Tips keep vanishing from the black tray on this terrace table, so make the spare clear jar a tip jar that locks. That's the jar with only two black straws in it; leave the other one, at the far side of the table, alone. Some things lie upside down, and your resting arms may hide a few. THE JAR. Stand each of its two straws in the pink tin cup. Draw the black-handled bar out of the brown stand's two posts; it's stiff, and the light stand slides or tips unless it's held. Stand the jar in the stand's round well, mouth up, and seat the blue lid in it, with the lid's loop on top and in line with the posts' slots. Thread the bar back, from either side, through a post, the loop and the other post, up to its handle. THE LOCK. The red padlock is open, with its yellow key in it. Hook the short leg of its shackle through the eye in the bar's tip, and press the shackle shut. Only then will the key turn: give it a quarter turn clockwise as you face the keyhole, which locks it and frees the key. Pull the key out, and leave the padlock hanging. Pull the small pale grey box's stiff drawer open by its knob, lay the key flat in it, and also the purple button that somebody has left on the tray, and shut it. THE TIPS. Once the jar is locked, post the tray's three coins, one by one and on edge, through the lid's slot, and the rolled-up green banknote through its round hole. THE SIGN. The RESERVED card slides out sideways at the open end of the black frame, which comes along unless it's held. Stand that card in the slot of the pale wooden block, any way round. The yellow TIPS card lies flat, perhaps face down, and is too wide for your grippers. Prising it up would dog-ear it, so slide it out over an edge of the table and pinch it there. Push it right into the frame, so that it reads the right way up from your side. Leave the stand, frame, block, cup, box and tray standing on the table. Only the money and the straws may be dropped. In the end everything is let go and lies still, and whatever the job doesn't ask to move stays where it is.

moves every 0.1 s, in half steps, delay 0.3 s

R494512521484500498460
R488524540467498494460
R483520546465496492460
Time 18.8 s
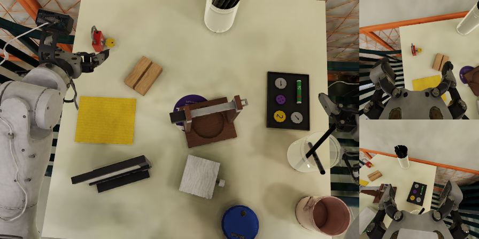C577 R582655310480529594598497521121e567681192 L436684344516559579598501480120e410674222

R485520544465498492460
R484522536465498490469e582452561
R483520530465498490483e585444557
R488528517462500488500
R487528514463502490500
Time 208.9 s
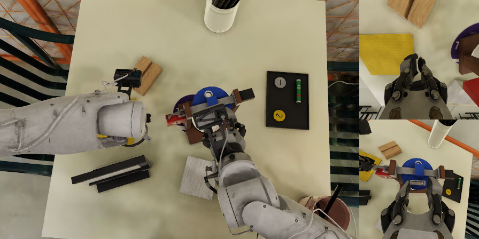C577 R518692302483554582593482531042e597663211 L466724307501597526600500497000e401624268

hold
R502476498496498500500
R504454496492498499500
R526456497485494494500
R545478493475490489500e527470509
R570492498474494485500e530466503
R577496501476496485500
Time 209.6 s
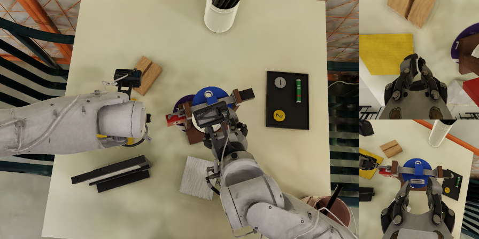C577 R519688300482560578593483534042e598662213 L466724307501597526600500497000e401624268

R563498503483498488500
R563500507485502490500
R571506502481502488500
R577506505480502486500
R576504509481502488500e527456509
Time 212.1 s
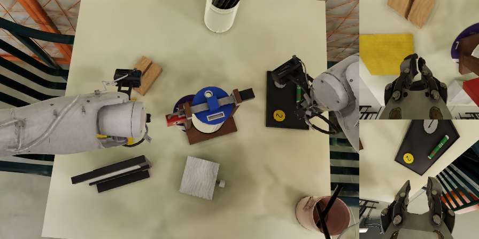C577 R580708309506600505583492556042e604639233 L466724307501597526600500497000e401624268

R485522506485488492500
R484522504485488492500
R484520502487490491500
R490514501489492493500
R492510503491492493500
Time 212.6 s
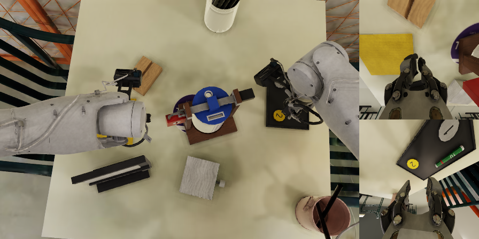C577 R575717310513599490575497566042e594637246 L466724307501597526600500496000e401624268

R491506505491492491500
R489504505491492493500e465482530
R491502507493492493500
R493502507493492493500
R490504503493492495500
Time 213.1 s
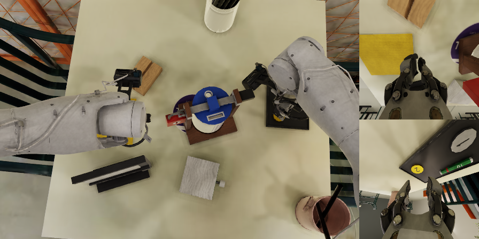C577 R571721310520596481570499572042e586635254 L466724307501597526600500496000e401624268

R496500504496496496500
Re491490509
R502498502
hold
hold
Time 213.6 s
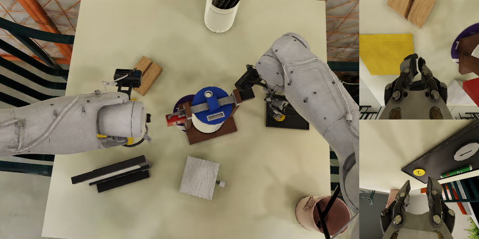C577 R569722311525594478566500575042e579633258 L466724307501597526600500496000e401624268

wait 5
R500512502
R498522502
R500520498
R500518496e489490507
R500518498e487486510
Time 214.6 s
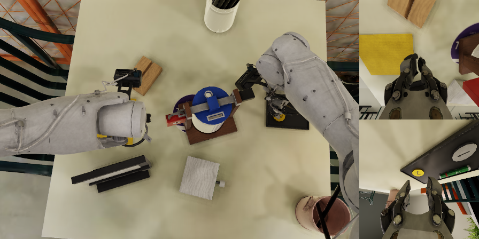C577 R569723312525594478566500575042e578632259 L466724307501597526600500496000e401624268

R506512503
R504510504
R500512500
R500514498
R500512498e489492507
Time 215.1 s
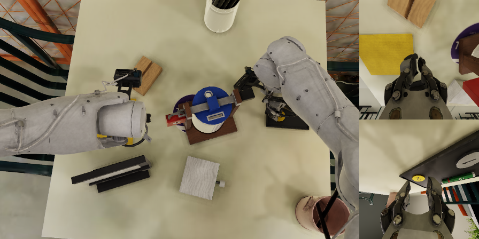C577 R569727311525594478566500575042e575632260 L466724307501597526600500496000e401624268

R500512498e489488507
R506504503
R504502502
hold
hold
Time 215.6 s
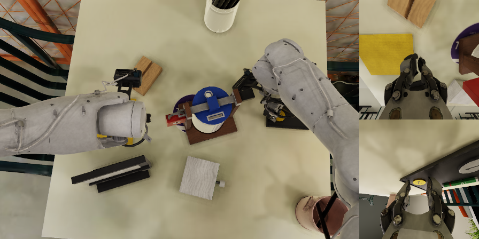C577 R568730311525594478566501575042e573631261 L466724307501597526600500496000e401624268

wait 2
R502500498
R502498498
R502498498500500500460
R502498500500500500460
R500498500500500500470
R500498500500500500470
R502498500500500500470
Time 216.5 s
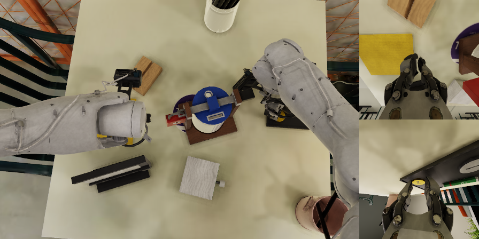C577 R569730311525594478566500576031e574631261 L466724307501597526600500496000e401624268

R502478500
R502458500
R511446509508504503490
R518444516515508508490e553438490
R529442511524510513490e577430471
R539440506532512512490
R529440489534510512490
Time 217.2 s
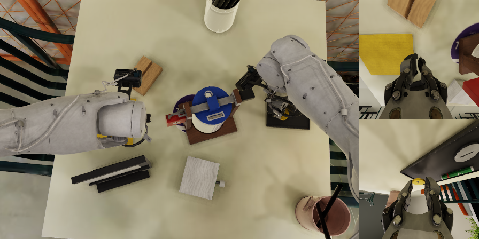C577 R570724311525595479566499575031e578627260 L466724307501597526600500496000e401624268

R512440479534506512490
R486438467534502512490
R471438461535502510490
R447440458537500508490
R431440458537500506490
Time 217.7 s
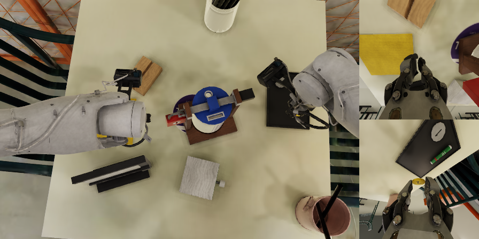C577 R576710311513599503574488567031e600613247 L466724307501597526600500496000e401624268

R424450467531500506490
R429460478525500505490
R434462485525500505490
R428466490525498507490e500516502
R425470493525498509490e495520509
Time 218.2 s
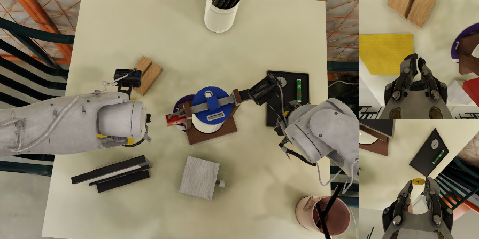C577 R564696302508594534576472558031e612609231 L466724307501597526600500496000e401624268

R433478492521500510490
R429480496523500511490
R426480501526500513490
R441488497519498510490
R442492501520498514490e489540511
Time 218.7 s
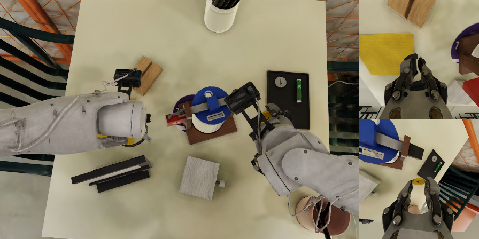C577 R547689300504584554579465550031e611612233 L466724307501597526600500496000e401624268

R432492506526498519490e487556512
R451500498516498512490
R455500495516498512490
R448490506524500517490
R459502493514500515490
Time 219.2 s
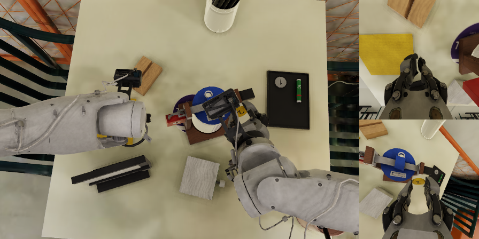C577 R531685302494569573584464541031e608621237 L466724307501597526600500496000e401624268

R469504492514502515490
R466494500520502516490
R469502494514502513490
R485514496505502507490e487552471
R496520498e493538473
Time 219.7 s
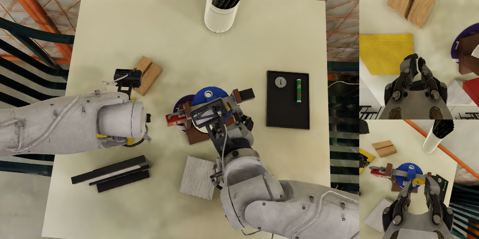C577 R522682303488554583587466535031e605636234 L466724307501597526600500496000e401624268

R502520500
R502514500
R500512500
R500512502e491532473
R500514502e490538465
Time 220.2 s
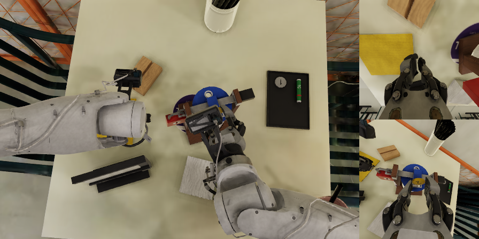C577 R518686302485548586590470532031e603649226 L466724307501597526600500496000e401624268

R504512498
R502504500
hold
hold
hold
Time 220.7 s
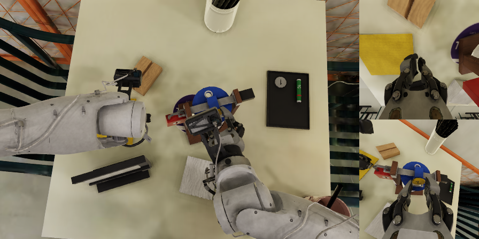C577 R518689302485548586590470533031e602653222 L466724307501597526600500496000e401624268

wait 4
R500502498
R500506496
R500506496
R500506498e491526473
R500506498e488530467
R502512496
R502508498
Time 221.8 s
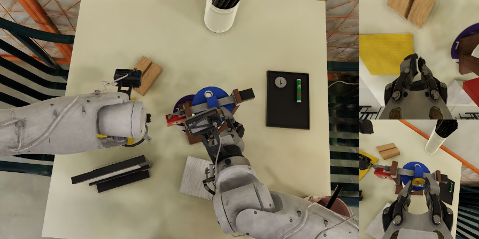C577 R518689302485548587589469533031e601654221 L466724307501597526600500496000e401624268

R500504500
R500504500e489520477
R500506500e487524471
R502510498
R502508500
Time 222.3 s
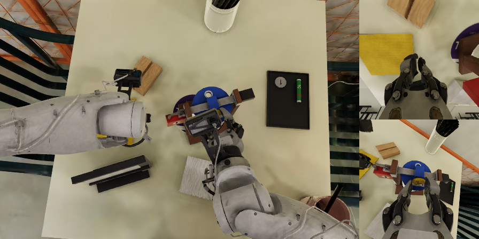C577 R518690302485548586590470532031e600658218 L466724307501597526600500496000e401624268

hold
Re495508491
Re495508491
hold
hold
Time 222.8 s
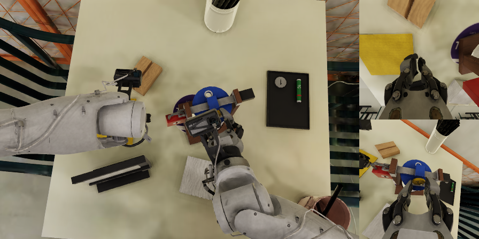C577 R518691302485548586590470532031e598661214 L466724307501597526600500496000e401624268

hold
R500502498
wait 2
Re495506491
R500502500500500500514e495506491
R502502500500500500513
R500500500500500500511
hold
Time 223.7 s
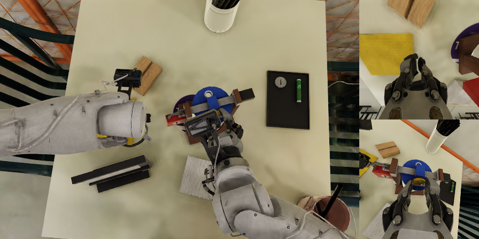C577 R518692302485548586590470532031e597662212 L466724307501597526600500496000e401624268

hold
hold
hold
hold
hold
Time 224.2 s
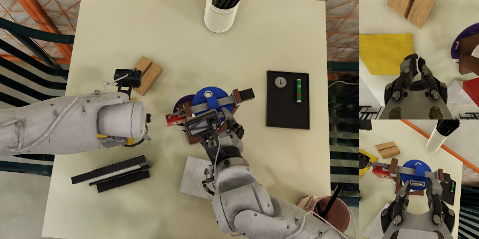C577 R518692302485548587590470532042e597663211 L466724307501597526600500496000e401624268

R498474500502498498500
R498448498504494496500
R489440505515484486500
R485450510520476480500e511488505
R483464508519474476500e510488503
R485466512520476478500
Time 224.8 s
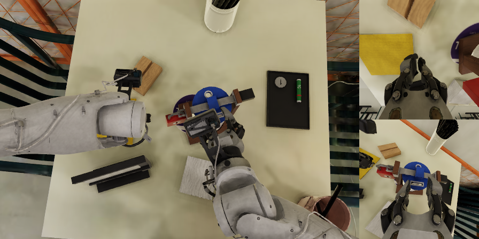C577 R517686301483547587587466535042e598661213 L466724307501597526600500496000e401624268

R483472512519476476500
R485476514519476474500
R488484516517476474500
R492486517517476474500
R494490515517476474500
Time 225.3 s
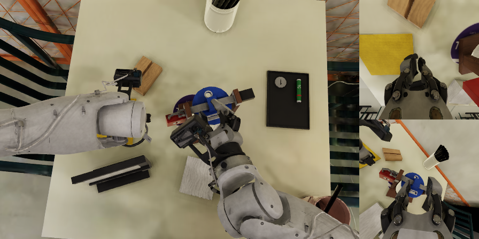C577 R513678303473538589570445545042e601658215 L466724307501597526600500496000e401624268

R496492515517476472500
R498494514517478472500
R500492514517478472500
R502494514515476470500
R504494516515478470500
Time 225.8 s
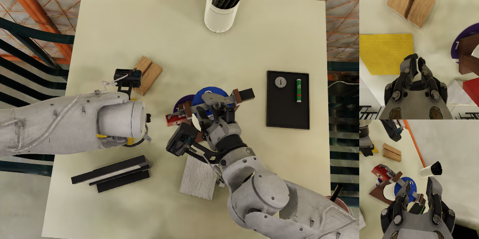C577 R509675307461533586541422548042e604652218 L466724307501597526600500496000e401624268

R506494517515480472500
R504496516513480474500
R505496511508486483500
R505496507503494494500
R502498504
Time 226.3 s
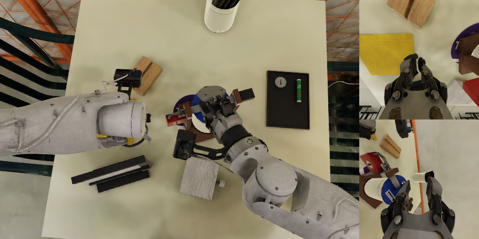C577 R509675310452533581510410543042e607647220 L466724307501597526600500496000e401624268

hold
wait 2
R503502508506490485500
R506502517511480473500
R511500529511478471500
R514498533511478471500
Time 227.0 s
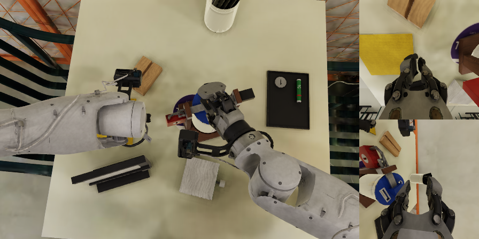C577 R509674311450534580503409541042e608645220 L466724307501597526600500496000e401624268

R515500539511478471500
R517502542508478469500
R521502546506478469500
R522500548505478471500
R530506549501478470500
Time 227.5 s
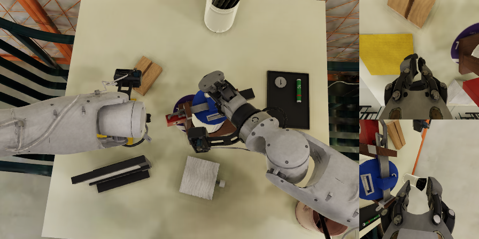C577 R511675317444541572472409530042e609640224 L466724307501597526600500496000e401624268

R536508548498478468500
R546514547496480468500
R553520542494482468500
R560526533492484469500
R562526529491486471500
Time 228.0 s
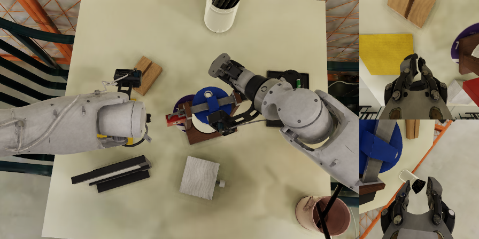C577 R519679328444559558439423519042e607633233 L466724307501597526600500496000e401624268

R545518521494492479500
R546518513494494481500
R553528506492494479500
R562528511491494477500
R559530505491496477500
